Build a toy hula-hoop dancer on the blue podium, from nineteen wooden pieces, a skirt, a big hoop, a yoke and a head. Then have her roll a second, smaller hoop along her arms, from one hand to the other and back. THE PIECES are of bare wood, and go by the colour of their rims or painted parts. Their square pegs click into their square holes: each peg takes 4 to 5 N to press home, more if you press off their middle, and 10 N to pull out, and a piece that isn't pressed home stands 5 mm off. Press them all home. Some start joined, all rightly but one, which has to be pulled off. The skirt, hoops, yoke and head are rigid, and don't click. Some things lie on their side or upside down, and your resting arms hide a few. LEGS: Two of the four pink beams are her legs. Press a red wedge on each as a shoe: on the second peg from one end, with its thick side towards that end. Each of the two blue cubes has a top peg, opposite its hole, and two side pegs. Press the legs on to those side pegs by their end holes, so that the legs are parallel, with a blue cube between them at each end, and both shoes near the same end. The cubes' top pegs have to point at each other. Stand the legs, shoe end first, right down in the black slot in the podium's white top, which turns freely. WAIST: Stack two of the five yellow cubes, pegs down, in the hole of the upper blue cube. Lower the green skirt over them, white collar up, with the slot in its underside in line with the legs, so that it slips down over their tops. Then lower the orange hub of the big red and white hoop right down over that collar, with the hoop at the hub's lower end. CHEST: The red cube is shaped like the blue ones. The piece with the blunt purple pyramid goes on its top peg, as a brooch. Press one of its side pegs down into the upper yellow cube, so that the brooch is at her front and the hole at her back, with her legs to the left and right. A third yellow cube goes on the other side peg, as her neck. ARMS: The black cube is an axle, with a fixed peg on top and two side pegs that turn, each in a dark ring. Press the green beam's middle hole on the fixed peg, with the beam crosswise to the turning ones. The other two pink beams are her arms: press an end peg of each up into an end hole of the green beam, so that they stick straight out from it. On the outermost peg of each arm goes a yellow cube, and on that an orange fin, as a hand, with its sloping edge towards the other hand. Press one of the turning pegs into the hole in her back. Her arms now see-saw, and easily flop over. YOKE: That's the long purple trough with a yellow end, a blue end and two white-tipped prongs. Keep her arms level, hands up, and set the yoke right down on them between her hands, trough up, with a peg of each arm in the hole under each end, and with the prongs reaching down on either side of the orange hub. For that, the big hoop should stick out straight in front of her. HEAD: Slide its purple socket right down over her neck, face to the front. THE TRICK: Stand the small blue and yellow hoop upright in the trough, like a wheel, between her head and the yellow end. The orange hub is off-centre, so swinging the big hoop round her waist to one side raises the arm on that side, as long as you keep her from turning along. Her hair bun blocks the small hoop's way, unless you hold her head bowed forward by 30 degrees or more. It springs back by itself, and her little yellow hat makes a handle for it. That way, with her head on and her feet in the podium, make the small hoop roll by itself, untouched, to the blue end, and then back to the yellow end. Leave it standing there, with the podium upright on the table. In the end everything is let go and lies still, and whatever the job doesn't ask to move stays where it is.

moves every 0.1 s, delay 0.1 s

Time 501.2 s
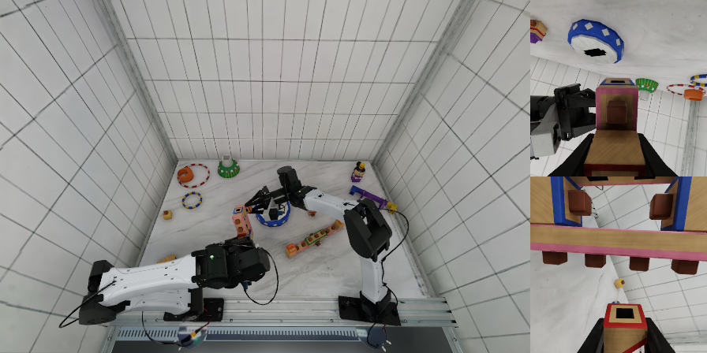C550 R479673358406517471472412538031 L476669326510560580403523495031

R498497486501497502490 L497490504505498498490
R498494489501497502490 L498490504505498498490
R499493491501498502490 L498491504505498498490
R499491493501498502490 L498491504505498498490
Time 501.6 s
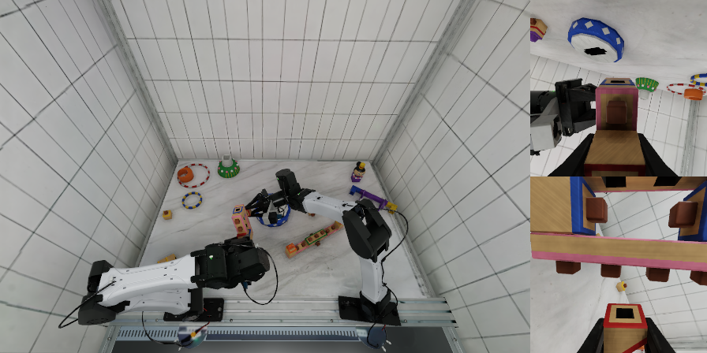C550 R478675356406517470472412538031 L476669326510559580403523495031

R500492494501498502490 L498491504505498498490
R500492494 L498491504505498498490
R500492493 L498491504505498498490
R500492494 L498491504505498498490
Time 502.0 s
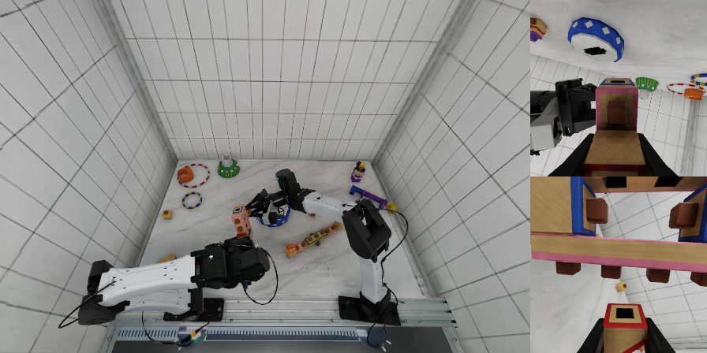C550 R478675356406517469472412537031 L475669327510559580403524495031

R500492494 L498493503504498499490
R500492493 L499495502503498499490
R500492493 L500498501
R500492494
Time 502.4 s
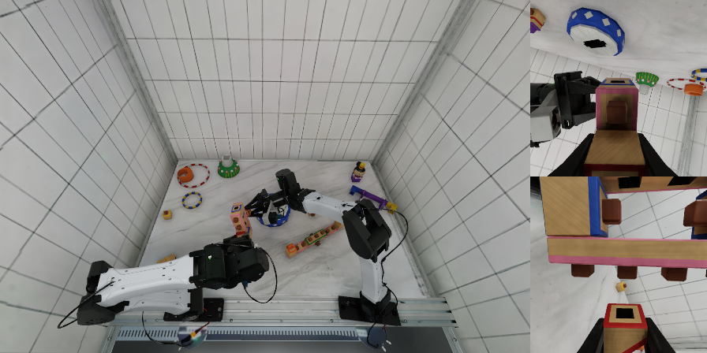C550 R478675356406517469472412537031 L475667327509556582403525494031

R500492494
R500492494
R500492493
R501491490500498503490
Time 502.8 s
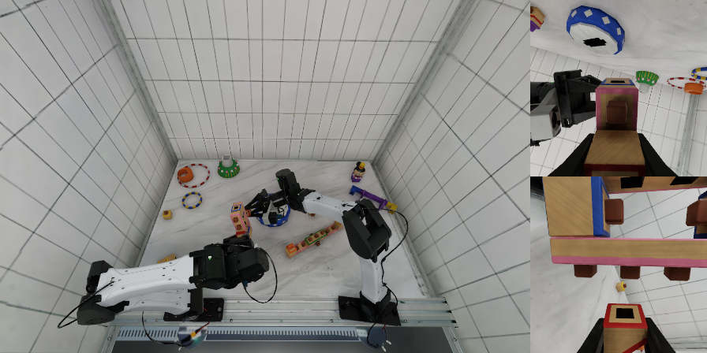C550 R478675356406517469472412537031 L475667327509555583403525494031

R501491487500498504490
R501491488499498504490
R500490489499499504490
R500489489499499505490
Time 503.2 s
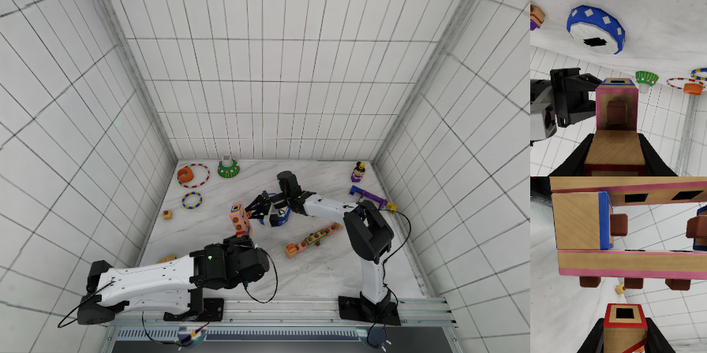C550 R479675353406515469474411537031 L475667327509555583403525494031

R500490490499499504490
R499490492499499504490
R499490494
R500491493
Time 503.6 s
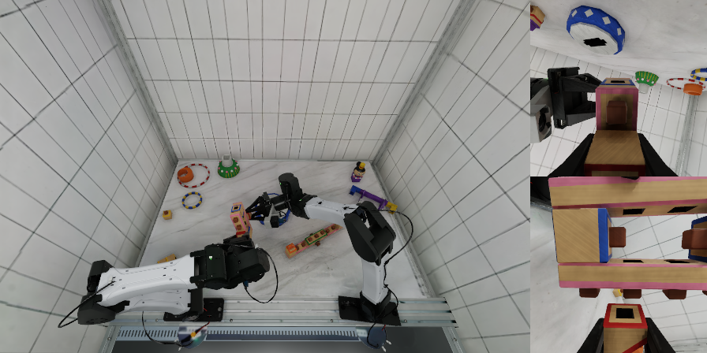C550 R479674352406512469476411538031 L475667327509555583403525494031

R500491493
R499492493
R499493494
R500495494
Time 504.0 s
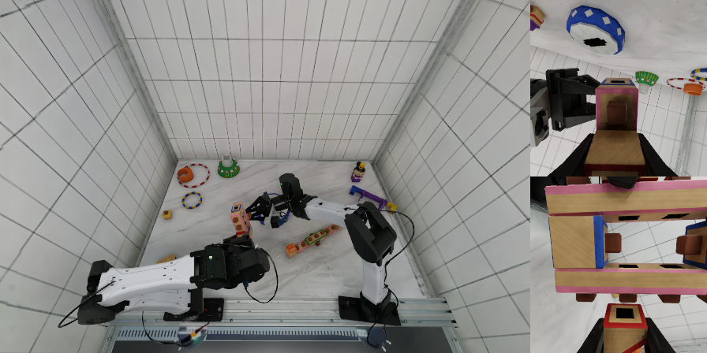C550 R479673351406511469477410538031 L475667327509555583403525494031

R500495494
R500495494
R500495495
R500495495
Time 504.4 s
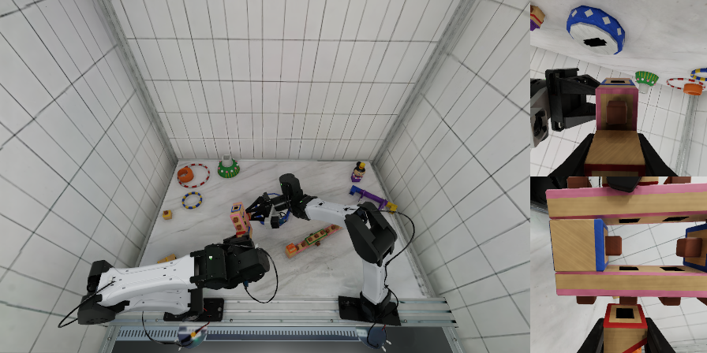C550 R479673351406511469477410538031 L475667327509555583403525494031

R500495496
R500495496
R500495496
R500495496
R500495496
R500496496
R500497497
R500499498
hold
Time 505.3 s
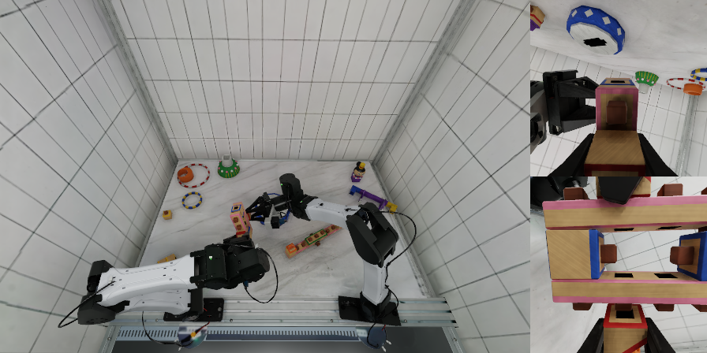C550 R479671350406510468477410538031 L475667327509555583403525494031

hold
R499500498 L499499501
R499500498
R499500497
R499500498500499500490
R499500498
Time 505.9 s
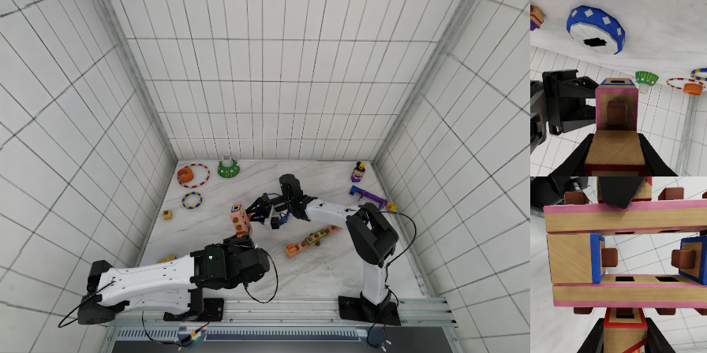C550 R479671349406510468477411538031 L475667327509555583403525494031

R499500498
R499500497
R500499496
R500499496
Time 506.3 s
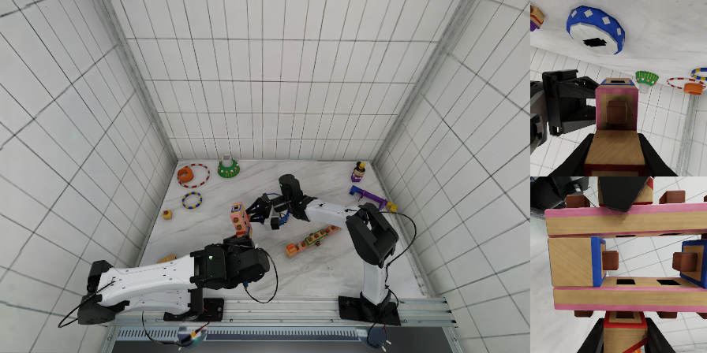C550 R478671348406510468477411538031 L475667327509555583403525494031

R499498496
R499495488500497500490 L500500501
R499492480500494501490 L499500502500499500490
R499489474500491502490 L499501503
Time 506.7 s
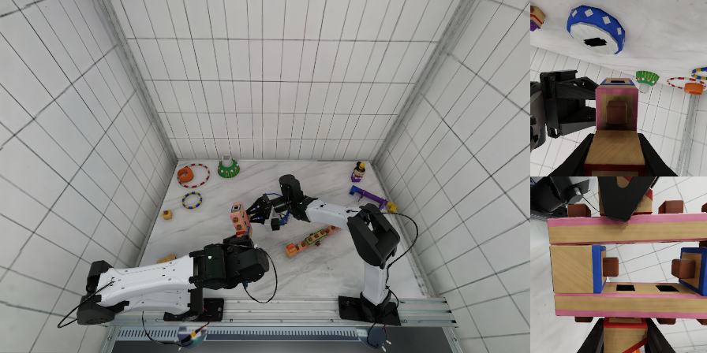C550 R479670347406510467477410538031 L475667327510555583403525494031

R498488469500488503490 L498503503500498502490
R498489470499487503490 L497503503500497502490
R498490471499488503490 L497504503500497501490
R498490472499488503490 L498503503
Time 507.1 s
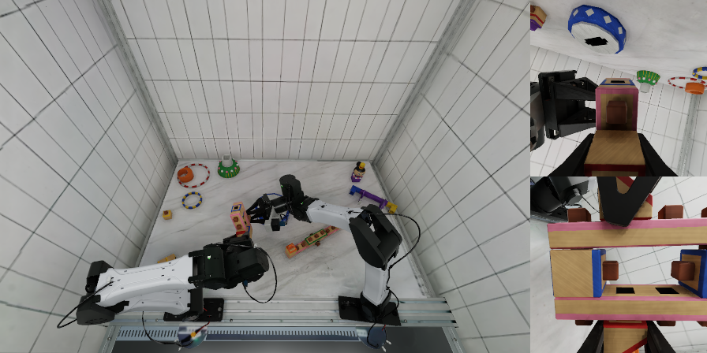C550 R479670347406510468477410537031 L475666327510555583403525495031

R499490473499488503490 L498503503
R498490473500488503490 L498503504
R498490473500488503490 L498503504
R499494483500491502490 L499503502500498501490
R500498491500494501490 L500503501
R500500497500496501490 L500503501500499500490
R500502501500497500490 L500502500
R500504505500498500490 L501502500
R500505508500499500490 L501502500499500500490
R499506508500500500490 L501502500
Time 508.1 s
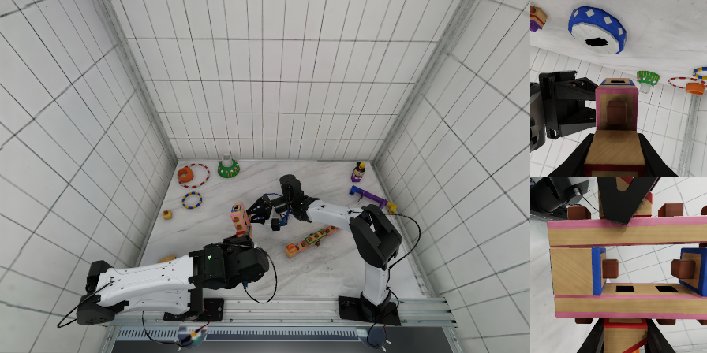C550 R479670347406511468477410538031 L475666327510555583403525495031

R499506507 L500503500
R499506507 L500503500
R498505504 L500503500
R497504500 L500503500
R497503498 L500503500
R497502496 L500503500
R497502497 L500503500
R497502497 L500503500
R497502497 L500503500
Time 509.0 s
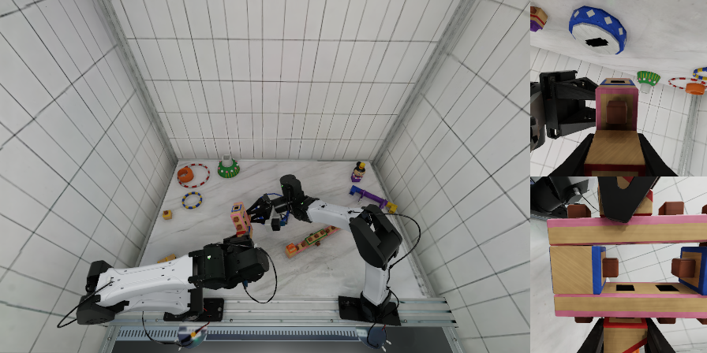C550 R479670347406510468477410538031 L475666327510555583403525495031

R498502497 L500503500
R498502497 L500502500
R498502497 L500502500
R497501497 L500502500
R497501497 L500502500
R498501497
R498501497
R498501497
R498501497
R498500497
R497495486501498500490 L499501501500499500490
R497490475 L498502503501498500490
R497487469501494501490 L497501504501497500490
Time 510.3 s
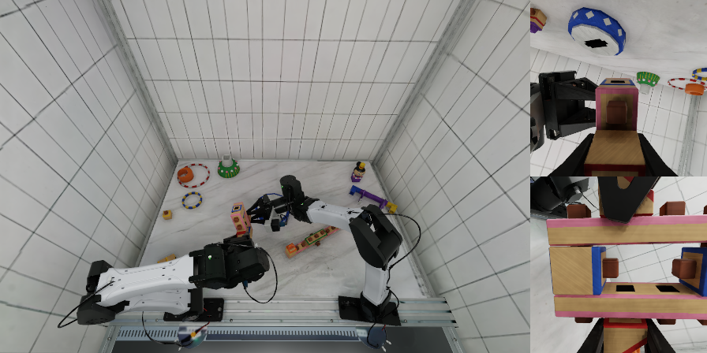C550 R479670347405511470477410538031 L475667327510556582403525495031

R497483464501489503490 L496501505502497501490
R496484467500487504490 L496501505502497501490
R496485468500487504490 L497501504502497501490
R496485468500487504490 L496501504502497501490
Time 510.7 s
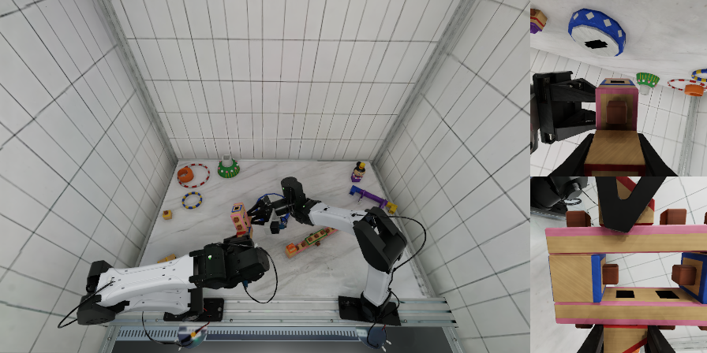C550 R479670346405513473477410538031 L475667327510556582403525494031

R496485468500487504490 L496501505502497501490
R496485468500487504490 L497501505502497501490
R496485468500487504490 L497501504502497501490
R497489478500490503490 L498500502502499500490
R498492487500493502490 L500500500501500500490
R498493490500494502490
R498496495500496501490
R498498499500497501490
R499500503500498500490
R499501506500499500490
R499501507
R498501506
R499501506
R498501503
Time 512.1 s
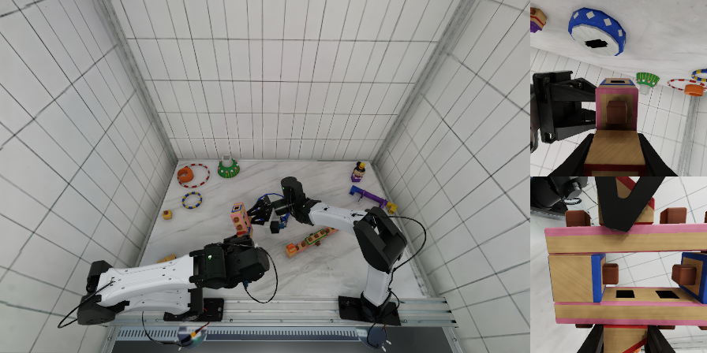C550 R479670346405513473477410538031 L475667327510556582403525494031

R498500500
R497499498
R497498495
R497498495
R497498495
R497498495
